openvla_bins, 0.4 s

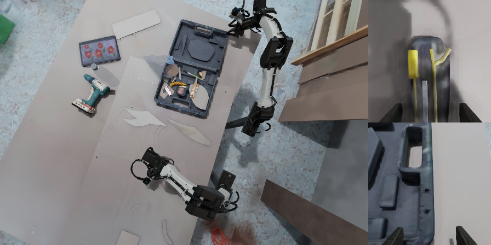R 281 -583 955, -74 -13 66, 29 -94 15, 56. L -156 269 899, -29 41 86, -76 -64 5, 59. Camera 938, 0 -9 -100

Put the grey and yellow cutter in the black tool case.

128 128 128 128 128 128 153 128 128 129 128 128 128 0
